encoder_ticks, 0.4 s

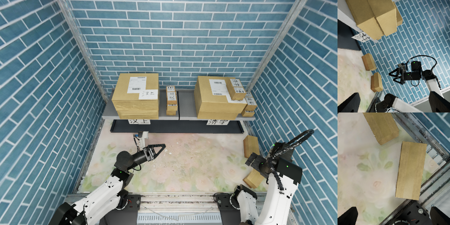R joints -35 42 53 -77 2 8, 121 -394 185, 30 -26 -92, -69 -73 -2, 93. L joints -26 49 10 50 38 -73, 202 86 254, 41 -90 15, -42 -4 91, 87. Camera -103 70 881, 64 -2 -77, -1 -100 2
1652,2523,2651,1167,2070,2143,93,1748,2608,2159,2620,2485,1219,87

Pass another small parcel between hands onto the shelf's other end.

1460,2598,2516,1296,2039,2048,94,1748,2608,2159,2620,2485,1219,88
